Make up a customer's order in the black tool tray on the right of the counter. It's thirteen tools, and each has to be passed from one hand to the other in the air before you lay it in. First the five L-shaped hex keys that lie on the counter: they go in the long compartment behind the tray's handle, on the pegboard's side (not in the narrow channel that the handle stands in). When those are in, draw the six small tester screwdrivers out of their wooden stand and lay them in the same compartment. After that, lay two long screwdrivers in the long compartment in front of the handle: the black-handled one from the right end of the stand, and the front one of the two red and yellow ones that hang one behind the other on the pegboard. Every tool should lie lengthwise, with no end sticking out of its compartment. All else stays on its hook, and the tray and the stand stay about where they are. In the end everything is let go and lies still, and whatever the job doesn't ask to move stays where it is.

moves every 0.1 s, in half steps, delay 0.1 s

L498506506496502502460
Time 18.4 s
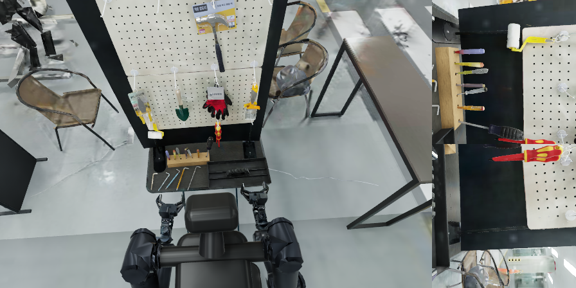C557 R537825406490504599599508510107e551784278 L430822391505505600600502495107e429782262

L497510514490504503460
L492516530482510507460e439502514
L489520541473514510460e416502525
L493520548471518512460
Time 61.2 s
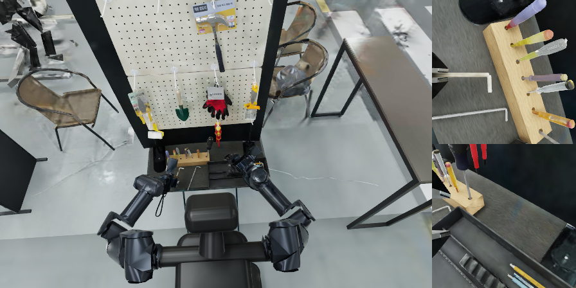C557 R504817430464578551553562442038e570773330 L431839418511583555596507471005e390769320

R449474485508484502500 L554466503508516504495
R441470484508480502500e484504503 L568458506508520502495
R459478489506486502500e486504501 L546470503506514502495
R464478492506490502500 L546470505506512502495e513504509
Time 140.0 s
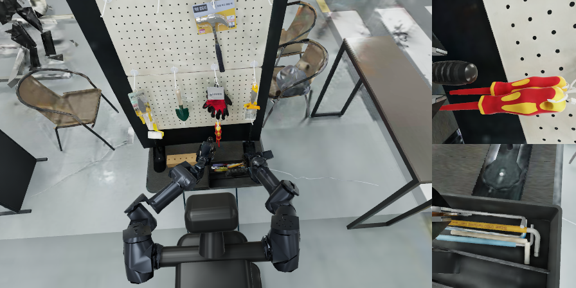C557 R531850446487593534520536409008e554761352 L480804450520537590595517472046e413769337

L507506549
R500496496 L506504540
R500488494 L504502528
R499470490 L501502514500498500460
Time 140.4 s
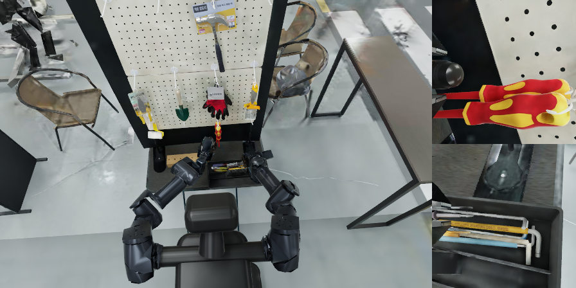C557 R531849445487593534520536409015e557762350 L481805458520537590595516472046e419766341

R497458488500502502500 L500500504500498500460
R481450485502502508500 L498502502500500500465e491490509
R471446480501502514500 L498502500500500500466e489488509
R457448477501504518500 L494492500500502498466
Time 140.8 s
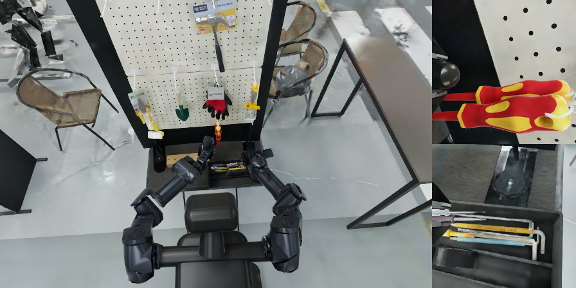C557 R528840443484593534518536409015e562764346 L481805458520537591595516473035e419765343

R453452479501506520500 L490482499500500494490
R465472484501504512500 L490484501
R467472484501504512539 L484468497500500492490
R453462479501506520539 L474448494501500486490
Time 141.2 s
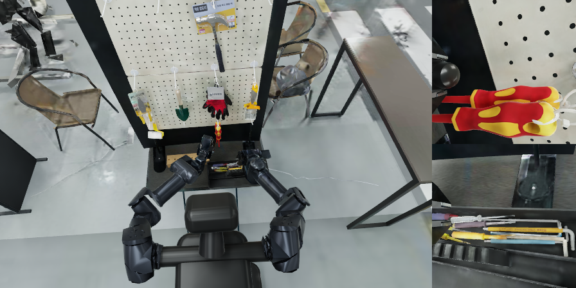C557 R520832440475590536510539408021e566767342 L480802458522537591595514472035e416765342

R441452478501506524527 L467434488503500482490
R441452476501506522509 L467440478501500484490
R439452476501506522500 L469462456499500486490
R441454476501506522500 L474474440501500488490
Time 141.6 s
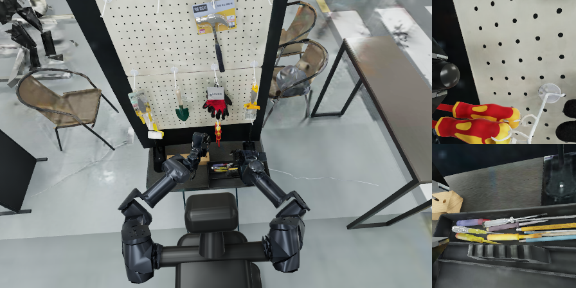C557 R508821435462584538498540409053e565770338 L474789453526533591596502472035e406765338

R463472484501504514500 L485494455498500494490
R463472486501504514500 L492502465499500484490
R453462483501506518500 L492502465500498474490
R459468485501504516500 L490512473497498482490
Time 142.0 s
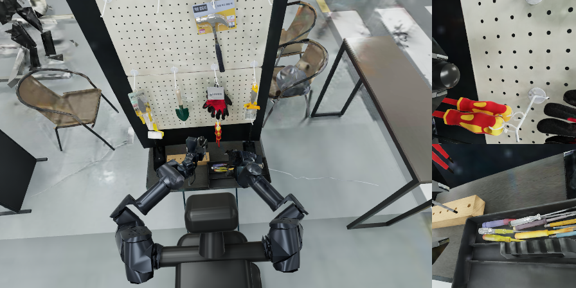C557 R501815432456580540491541409053e563773335 L471787446528530591596494472035e400767332

R461470486501504516500 L493514478495498478490
R455462483501506518500 L493508478498498468490
R461468486501504514500 L493512480497498478490
R461468486501504514500 L493514480495496476490
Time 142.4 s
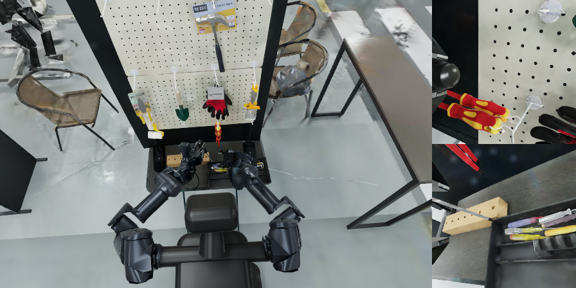C557 R492808430449575542484540410053e560775333 L470789442532526591594478473035e398771325

R455460483501506518500e488506493 L493506478498496466490
R461468486501504514500e498502498 L495514482497498478490
R469474488501502510500 L495516480495498476490
R467468488501504514500 L495506478498498464490
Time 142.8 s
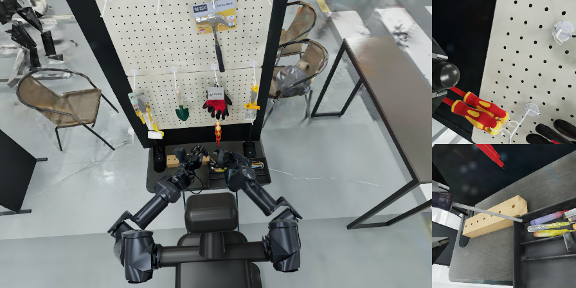C557 R484801427443569545476538411053e557777331 L469790438536519591587459475035e398775318

R469472488501502514500 L492516471496496462490
R479484491502502508500 L492520469494496462490
R490492497e510494507 L494514470496496464490
R494496498e517490511 L498510470496496468490
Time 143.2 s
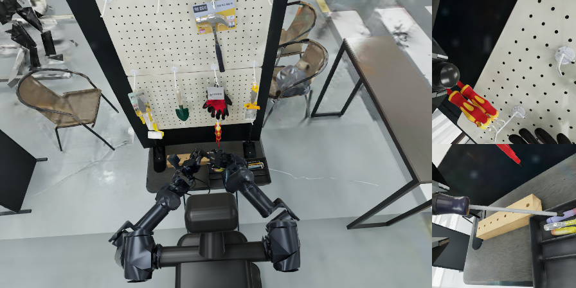C557 R480798425439565546472537411053e556777330 L468791433538511592575439476035e400778311

R504496502 L507498476495498480490
R502496502 L513490483496498492490
L513484489500500494490e509506491
L511490489
